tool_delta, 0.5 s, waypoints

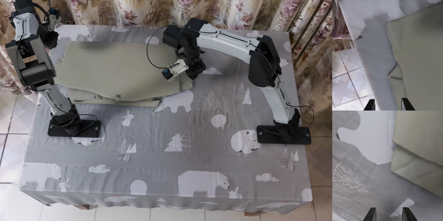R 88 1042 642, 6 100 -3, -45 6 89, 29. L -470 1039 788, 3 95 31, 93 9 -36, 29. Camera 1151, -1 91 43, 100 1 0

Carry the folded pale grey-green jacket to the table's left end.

R502505475494504501501 L509490481506503500501
